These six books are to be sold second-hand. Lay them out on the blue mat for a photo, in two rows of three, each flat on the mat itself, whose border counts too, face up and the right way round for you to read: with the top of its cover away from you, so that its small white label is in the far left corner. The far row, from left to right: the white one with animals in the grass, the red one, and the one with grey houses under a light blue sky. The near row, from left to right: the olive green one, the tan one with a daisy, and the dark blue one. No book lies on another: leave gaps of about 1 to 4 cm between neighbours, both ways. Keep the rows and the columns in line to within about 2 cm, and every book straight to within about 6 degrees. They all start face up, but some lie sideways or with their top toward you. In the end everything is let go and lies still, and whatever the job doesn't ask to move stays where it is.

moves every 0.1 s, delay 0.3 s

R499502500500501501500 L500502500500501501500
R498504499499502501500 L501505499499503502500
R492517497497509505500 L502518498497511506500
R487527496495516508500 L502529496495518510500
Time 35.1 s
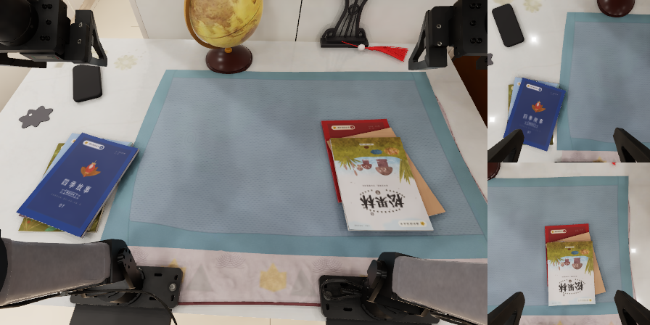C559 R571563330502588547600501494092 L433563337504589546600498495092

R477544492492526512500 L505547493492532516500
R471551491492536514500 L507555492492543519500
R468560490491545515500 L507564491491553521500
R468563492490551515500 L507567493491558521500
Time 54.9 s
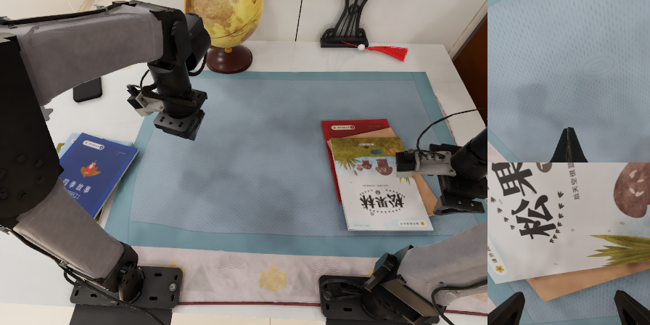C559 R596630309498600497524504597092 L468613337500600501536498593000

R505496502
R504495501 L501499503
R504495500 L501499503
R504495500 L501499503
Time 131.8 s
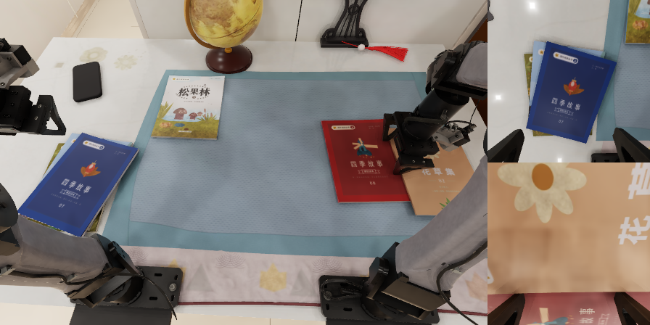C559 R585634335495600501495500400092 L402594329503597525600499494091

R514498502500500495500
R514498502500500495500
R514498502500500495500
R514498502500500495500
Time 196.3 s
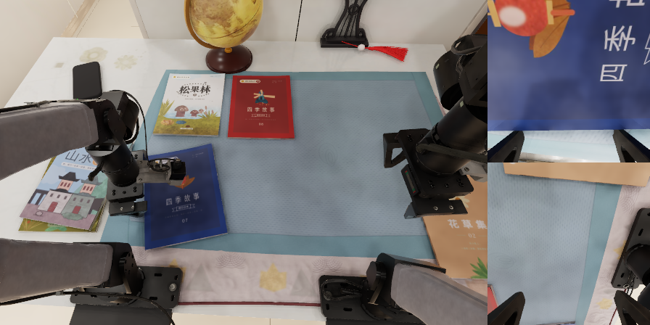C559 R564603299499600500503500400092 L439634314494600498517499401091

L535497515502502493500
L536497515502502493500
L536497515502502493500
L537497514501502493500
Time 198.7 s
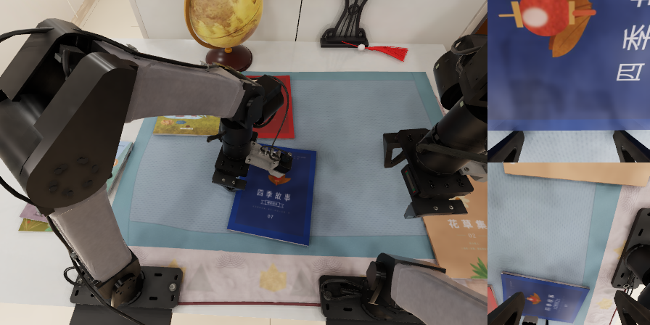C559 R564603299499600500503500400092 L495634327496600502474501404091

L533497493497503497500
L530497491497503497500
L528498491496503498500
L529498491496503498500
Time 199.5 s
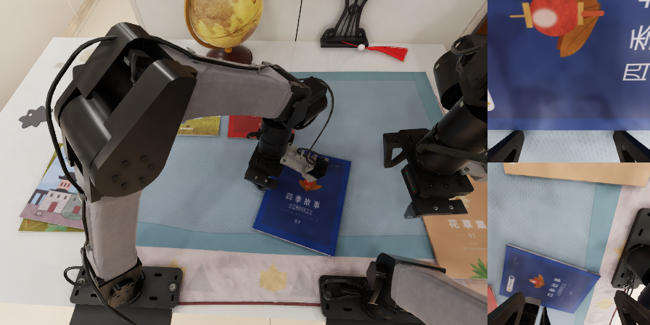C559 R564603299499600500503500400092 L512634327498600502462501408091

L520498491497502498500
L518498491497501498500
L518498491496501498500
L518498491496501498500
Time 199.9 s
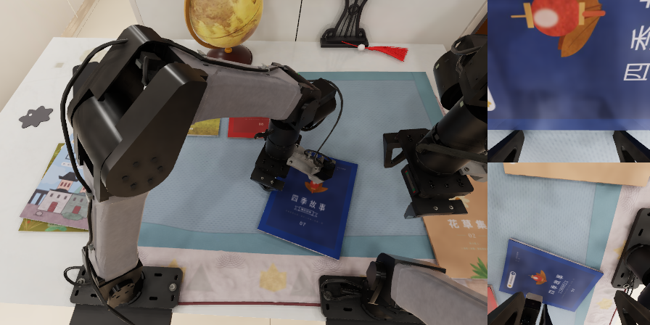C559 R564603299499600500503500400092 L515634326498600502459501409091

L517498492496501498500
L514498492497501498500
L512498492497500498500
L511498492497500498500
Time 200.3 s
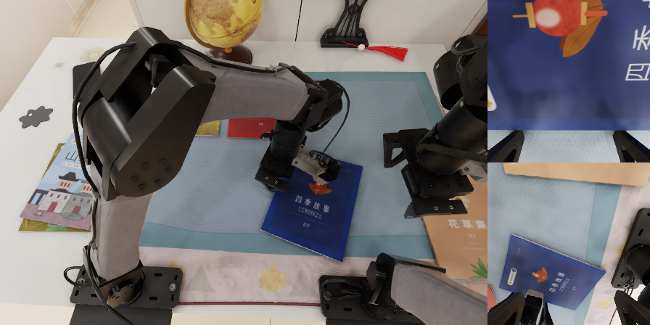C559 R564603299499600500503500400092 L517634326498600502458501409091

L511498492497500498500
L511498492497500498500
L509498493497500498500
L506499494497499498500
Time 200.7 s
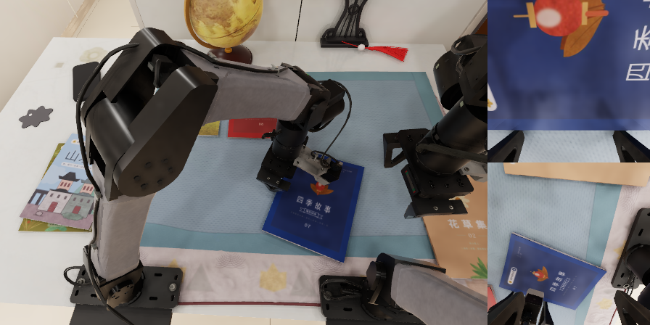C559 R564603299499600500503500400092 L518634326498600502458501409091

L502499497
hold
hold
hold
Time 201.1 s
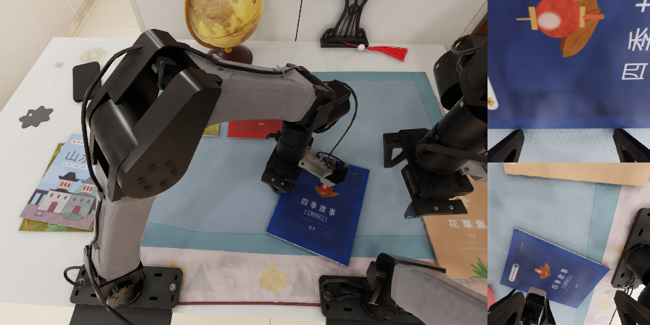C559 R564603299499600500503500400092 L520634324500600500457500410091

hold
hold
L497494502
L496489502
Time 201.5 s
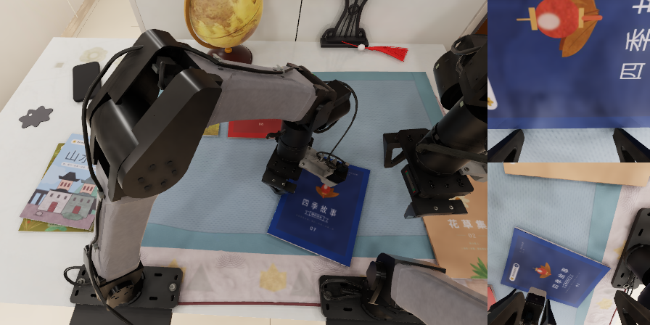C559 R564603299499600500503500400092 L520634324500600499458499409091

L491474503501498500500
L487461504501496500500
R498501500500499500500 L473454504501486500500
R496502501500497500500 L460449505502476499500
R483509501502489500500 L438458505503461499500
R471515502504482500500 L422473501502451500500
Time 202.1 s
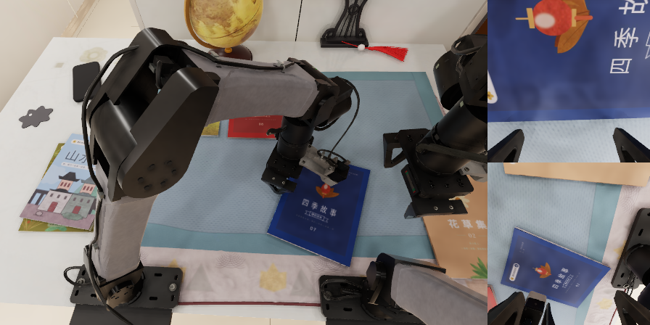C559 R564603299499600500503500400092 L519630323498600497459496409091

R452526497508470501500 L410489497500443502500
R441533494513464502500 L410495499500439501500
R434537486512458504500 L413496501502438500500
R432538481510457505500 L415495503504437500500
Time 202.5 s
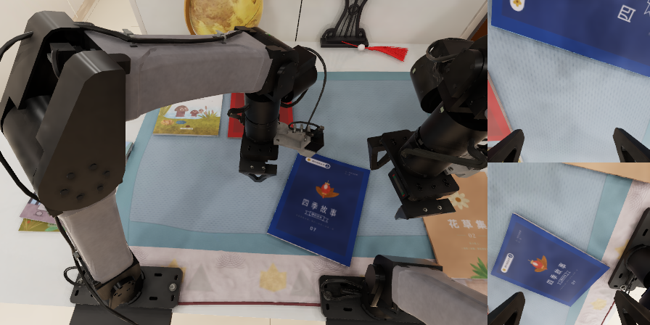C559 R555607298499600500523501403092 L498619325500600497504497400091

R438537475504459503500 L417495503505437500500
R444534470500462502500 L418496503505438500500
R458527474499472500500 L417497502504439501500
R469524477499479499500 L416498501504439501500
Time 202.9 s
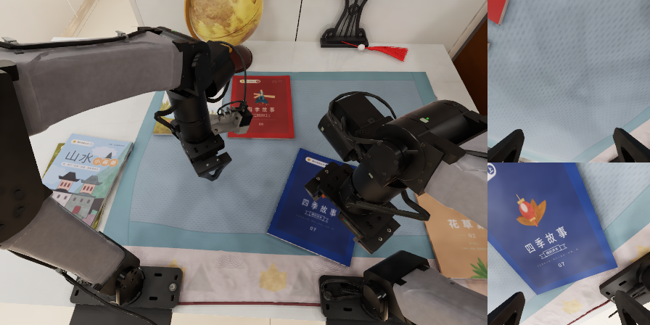C559 R534618289496600505572506431092 L469618325500600496565497424091

R482522486499490499500 L416496499503440502500
R490522493499496498500 L417494497502441502500
R496522498 L418491497502442502500
R498522499499501499500 L418488500502442503500
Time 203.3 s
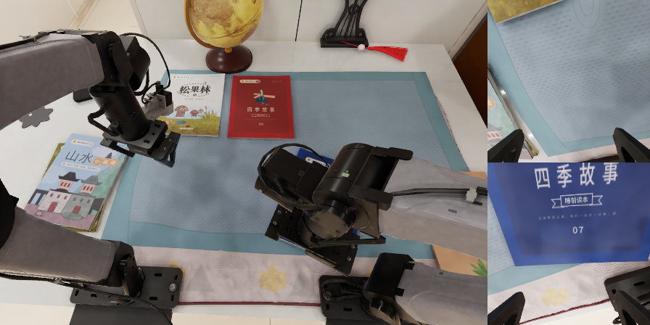C559 R523625281497600501589503455092 L444617327502600498597497475091

R499518499 L417489502501442503500
R499515500 L417490501500441502500
R499512499 L418491499500441502500
R500510499 L420490498499441502500
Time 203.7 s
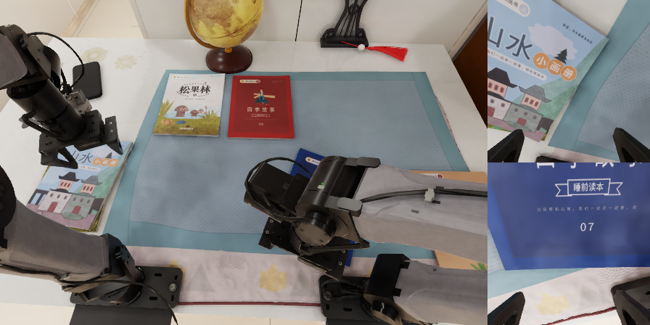C559 R522630280500600499590500457092 L416615327503600501592497539091

R501508498 L431491497499448502500
R502507498 L442492496499455501500
R502507497 L463495494498468501500
R502507497 L478496493498478501500
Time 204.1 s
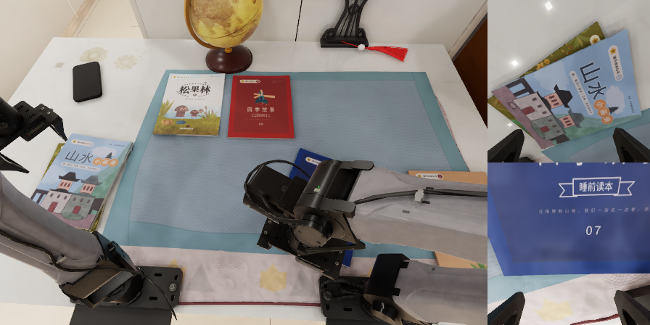C559 R521631281499600500590501457092 L386613330501600503546497589091

R502506498 L491497493498487501500
R501503499 L495497493498493501500
L495498494498496501500
L494498494498498502500
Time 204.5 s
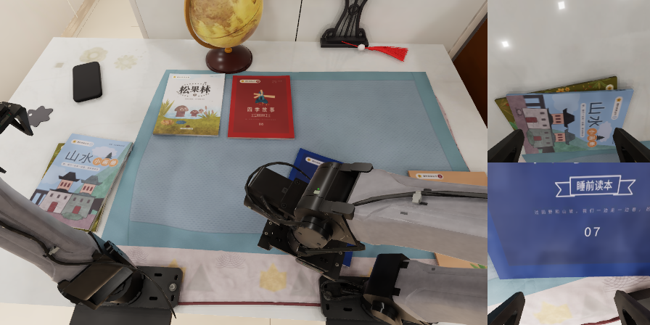C559 R522633280500600500590500456092 L377612330501600503521497598091

L494498494498498502500
L494498494498498502500
L494498495499499502500
L495499496
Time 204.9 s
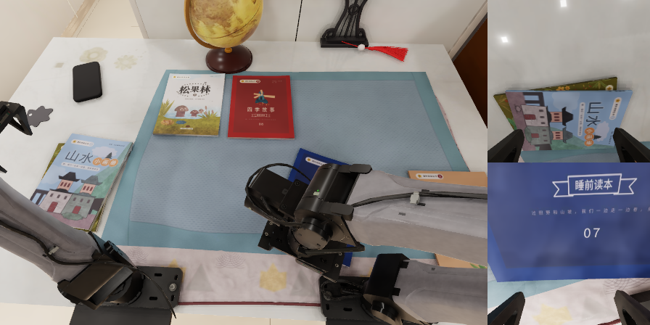C559 R522633280499600500590501456092 L377612330502600502518497598091

L497500497
L498500498
hold
hold
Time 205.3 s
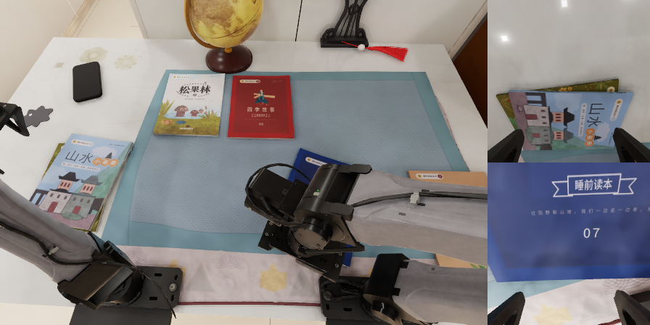C559 R522633280499600500590501456092 L376611329502600502516497599091

hold
hold
hold
hold
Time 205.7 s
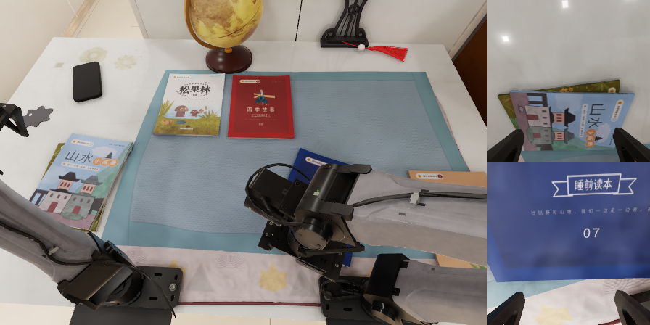C559 R522633280499600500590501456092 L376611328501600502516498599091

R500503499
R500505499
R499505500
R497503501
R497501501
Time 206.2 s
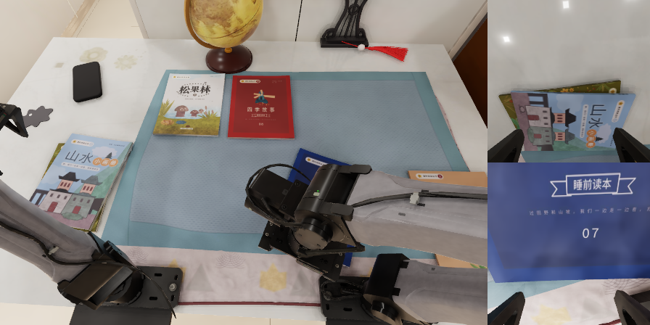C559 R522634280500600499590500456092 L376611328501600501516499599091

R498501501
R498501500
R498501500
hold
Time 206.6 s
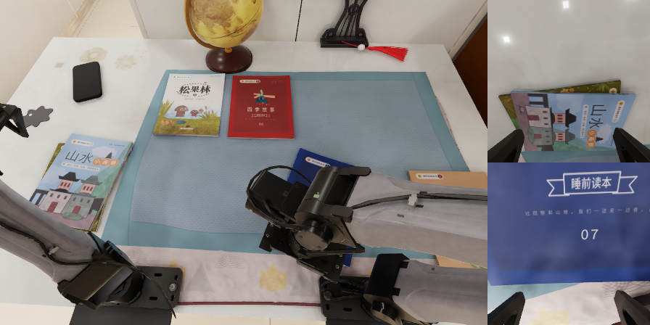C559 R522634280499600500590500456092 L376612328501600501517499599091

hold
hold
hold
hold
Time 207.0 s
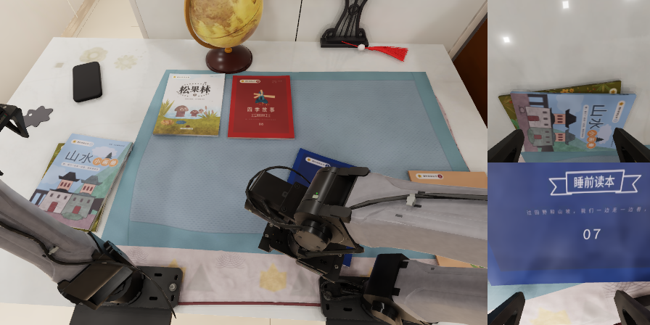C559 R522634280499600500590500456092 L376612328501600501517498599091

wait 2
R500500502
R500500505
R501500508
R501499509
R501498511
R501498512
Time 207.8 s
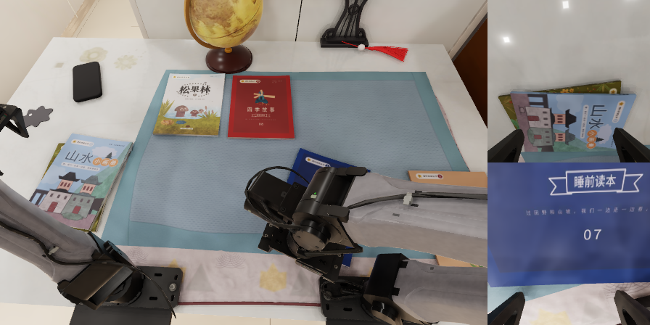C559 R522635280500600499590500456092 L376612328501600501517498599091

R501498514
R502498517
R504497523502499500500
R506497527503500499500
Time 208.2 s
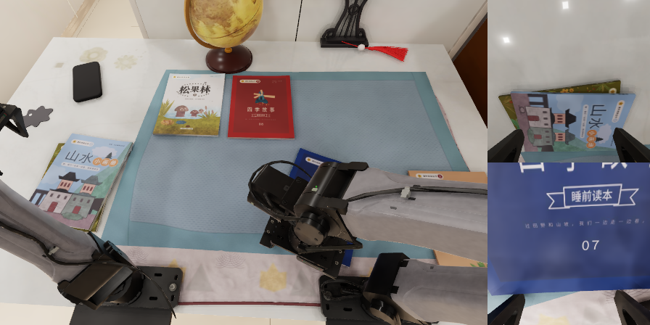C559 R523635282499600498589500455092 L376612328501600502517498599091

R508497529503500499500
R509497530504499498500
R510497531504499498500
R510497532505498498500
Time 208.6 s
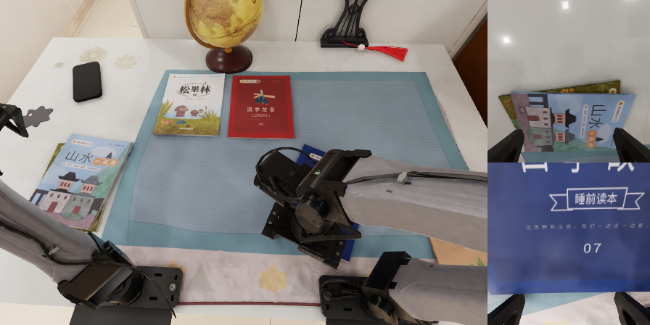C559 R524635286498600496588500453092 L376612328501600502517498599091

R511497533505498498500
R511498533505498498500
R512497534506498498500
R512497534506498498500
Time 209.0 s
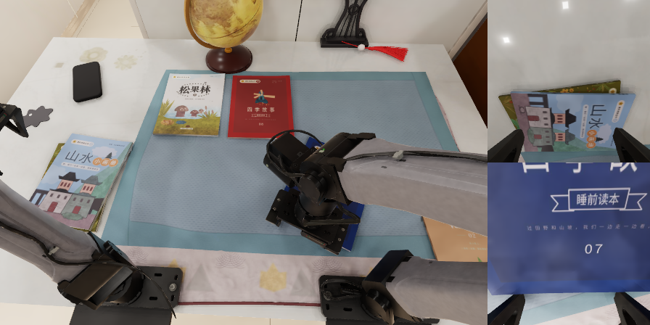C559 R526635292498600495587500451092 L376612328501600502517498599091

R513497535506497497500
R513497535506497497500
R513497535506497497500
R514497535506497497500
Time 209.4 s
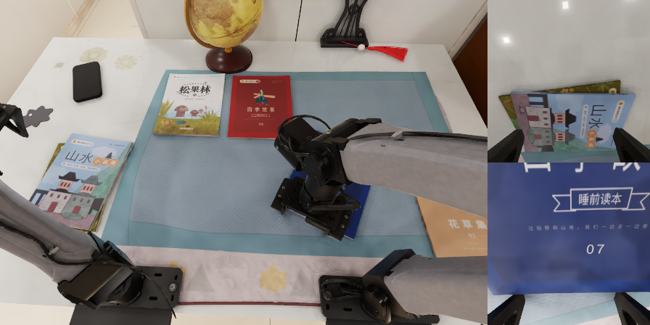C559 R529635299497600495587500450092 L376612328501600502517498599091

R515497536505498497500
R515497536505498497500
R516497536505497497500
R517497535505497497500
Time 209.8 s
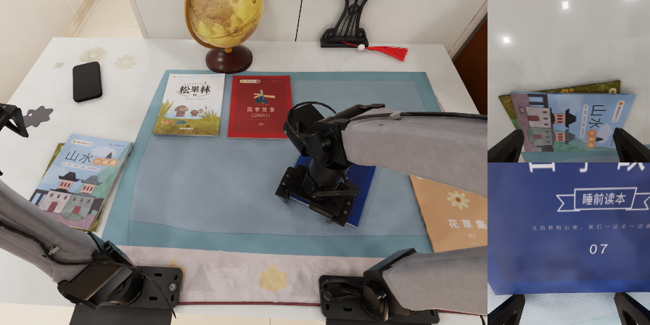C559 R532635305497600495587500450092 L376612328501600502517498599091

R517497536505497497500
R518497536505497497500
R518497536505496497500
R519497536505496497500
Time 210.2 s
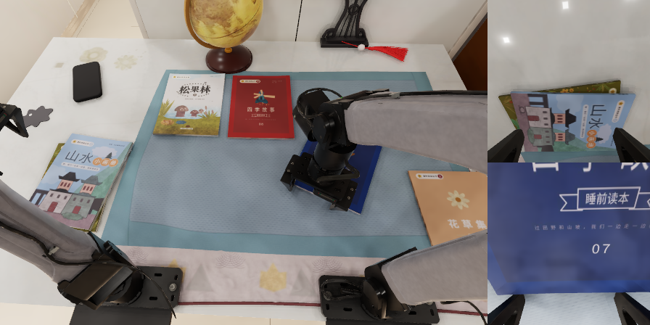C559 R535635313497600495586500450092 L376612328501600502517498599091

R519497536505496497500
R519497537505496497500
R520497537505496497500
R520497537504496497500
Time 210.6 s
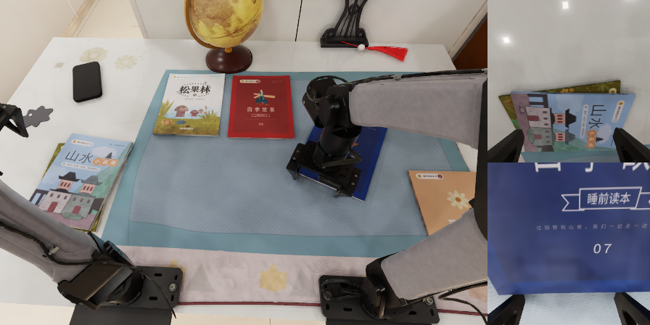C559 R539635320497600496587500450092 L376612328501600502517498599091

R521497537504495498500
R521497537504495498500
R521497534504495498500
R519497530503495497500
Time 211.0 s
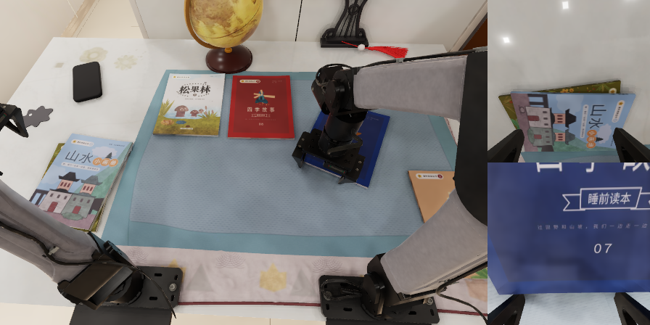C559 R542635327497600496587500451092 L376612328501600502517498599091

R517497526503495497500
R515497523503495497500
R515497520502496498500
R514497518502497498500
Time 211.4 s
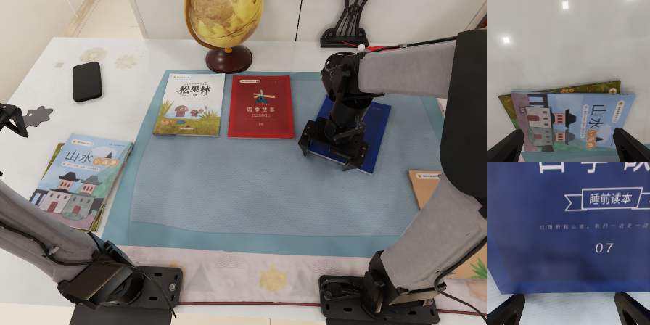C559 R546635336498600498588501453092 L376612328501600502517498599091

R514497518502497498500
R513498514502497498500
R513497515502497498500
R513497515501497498500
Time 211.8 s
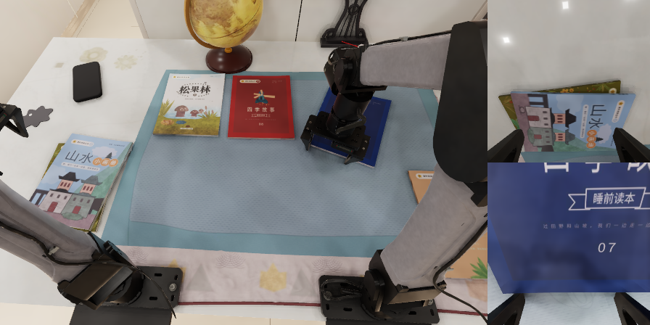C559 R548635339498600498589501455092 L376612328501600502517498599091

R512498514501498498500
R511498511501498498500
R510498507501498498500
R510498507501498498500
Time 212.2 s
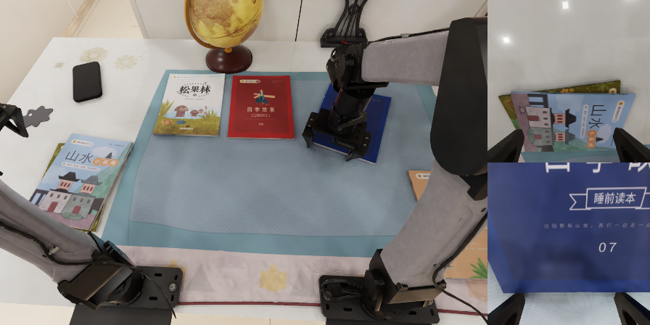C559 R549635342498600499590501456092 L376612328501600502517498599091

R510498507
R509498507
R508498506
R505498504
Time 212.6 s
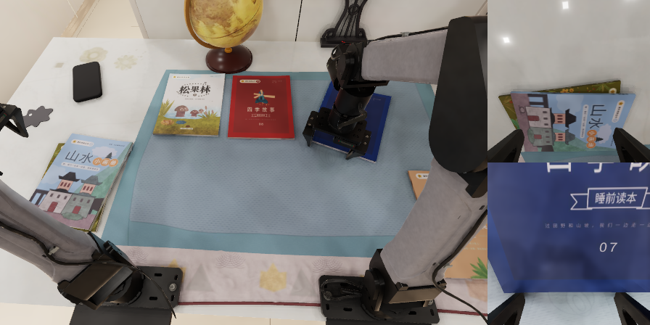C559 R549635342498600499590502456092 L376612328501600502517498599091

R503498502
hold
hold
hold
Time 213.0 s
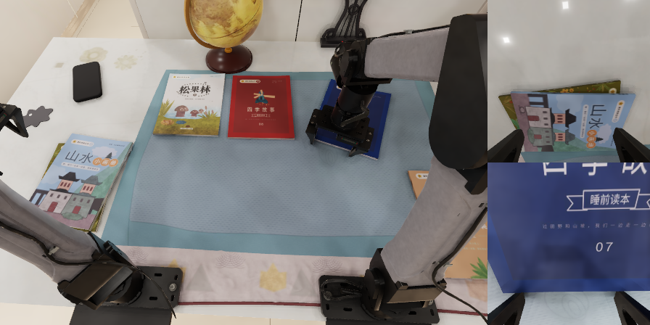C559 R551635343499600500590501457092 L376612328501600502517498599091

hold
R499495497
R498489495
R497477495500499500500
R496465495500497500500
R493459500501486500500
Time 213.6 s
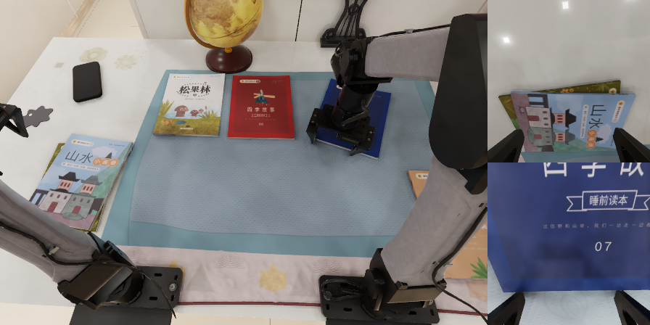C559 R552634344500600500591500458092 L376612328501600502517498599091

R490456505501476500500
R487466511502461500500
R483478515503450499500
R480492516502441498500
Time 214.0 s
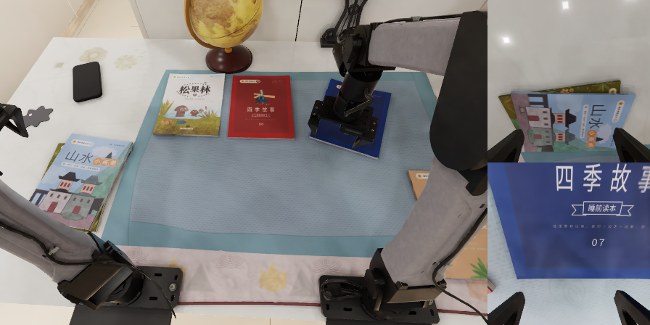C559 R552626347500600501594500465092 L376612328501600502517498599091

R479500519502436496500
R479504523501433495500
R479502526501432495500
R479502527500435495500
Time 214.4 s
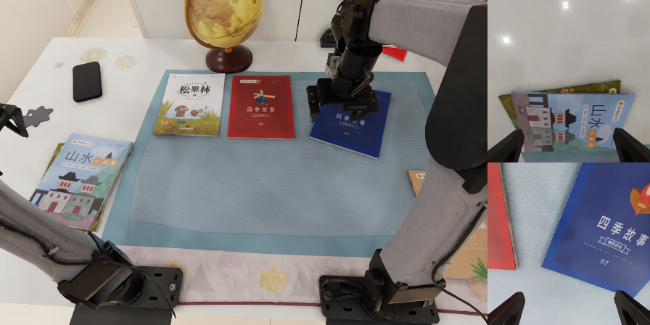C559 R548620355500600507599499514092 L376612328501600502517498599091

R480504523499438495500
R482510513496450496500
R484515506494460497500
R487519499492474499500
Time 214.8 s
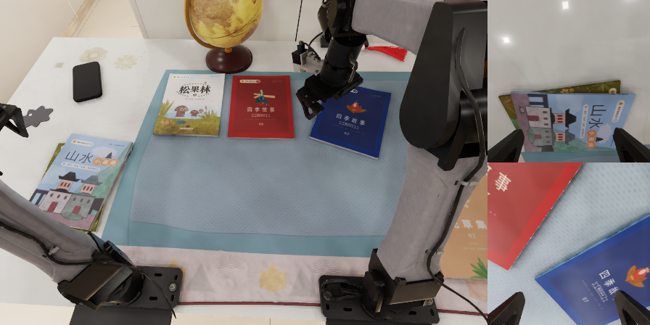C559 R544621367500599510572492569092 L376612328501600502517498599091

R489520495491483500500
R490518492492490500500
R490516492493494501500
R490513492495496501500
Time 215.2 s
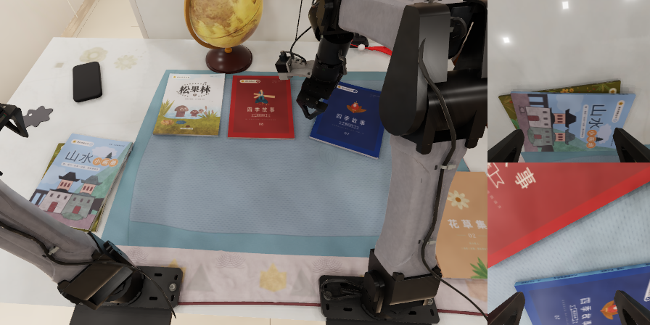C559 R543626370501600506548494588092 L376612328501600502517498599091

R490512493496497501500
R490512493497498501500
R490512493497498502500
R490512493497498502500
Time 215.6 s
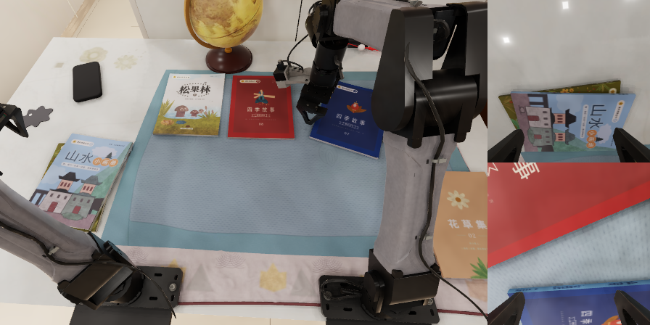C559 R543630370502600502545497589092 L376612328501600502517498599091

R489512493497498502500
R490511493497498502500
R490510494498498502500
R490510494498498502500
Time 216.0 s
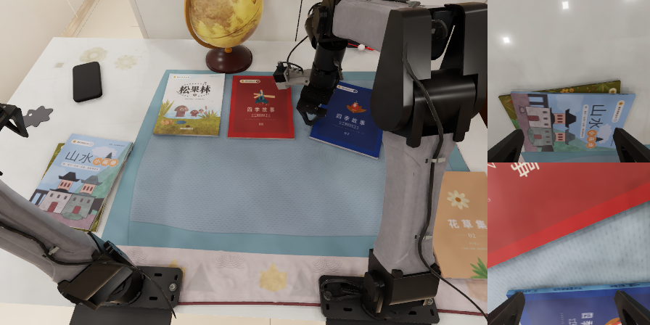C559 R543631370502600502545498589092 L376612328501600502517498599091

R490510494
R490508495
R492505498
R495502500
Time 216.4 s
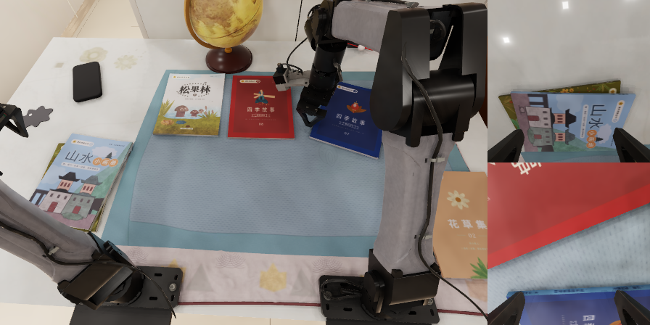C559 R543632369502600501544499590092 L376612328501600502517498599091

R497501500
R498501500
hold
hold
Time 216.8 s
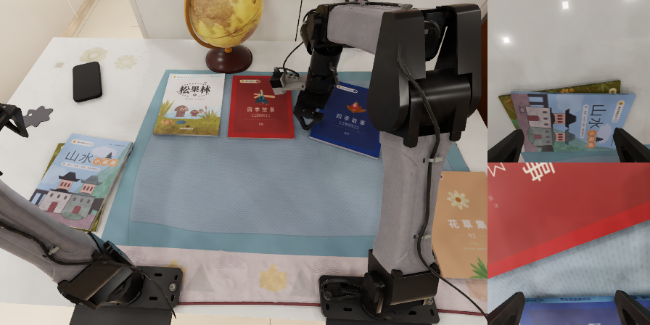C559 R541633368501600500543499590092 L376612328501600502517498599091

hold
hold
hold
R501502500
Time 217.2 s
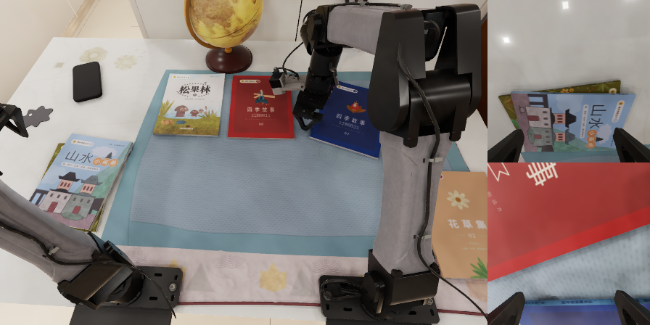C559 R540633368500600500543500590092 L376612328501600502517498599091

R501505500
R501505500
R501504500
R501502500
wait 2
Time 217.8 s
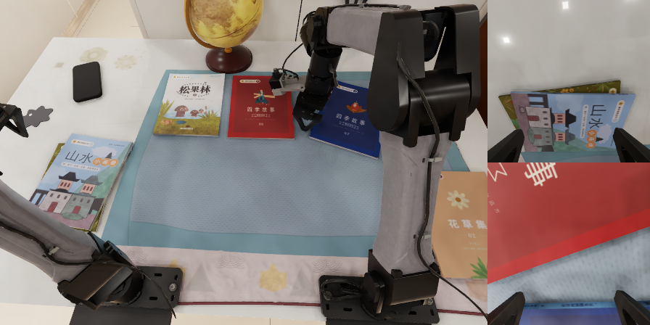C559 R540634368500600500543500590092 L376612328501600502517498599091

R503500499
R505501498
R507500497
R508499498
R510498497
R512498496
